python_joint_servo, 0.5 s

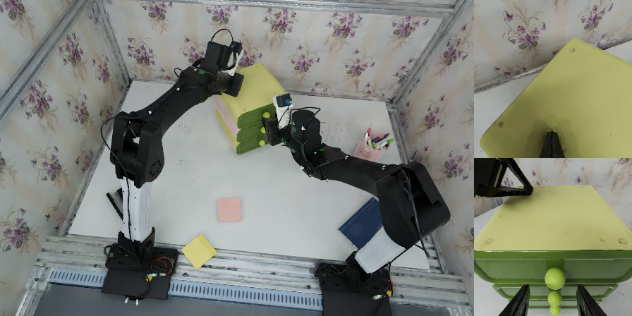R joints 34 94 53 23 3 2, 412 -37 205, 82 49 -30, 51 -86 -1, 43. L joints -22 114 105 -28 -1 0, 530 89 239, 74 -29 -61, -37 -93 -1, 0. Camera -196 28 875, 56 3 -83, 9 -100 2
right.servo_j([0.589, 1.641, 0.928, 0.397, 0.047, 0.030])
right.gripper.move(0.043)
left.servo_j([-0.382, 1.998, 1.831, -0.483, -0.012, 0.006])
left.gripper.move(0.000)

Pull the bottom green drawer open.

right.servo_j([0.600, 1.647, 0.469, 0.909, 0.061, 0.025])
left.servo_j([-0.386, 2.011, 1.834, -0.518, -0.013, 0.001])
left.gripper.move(0.001)
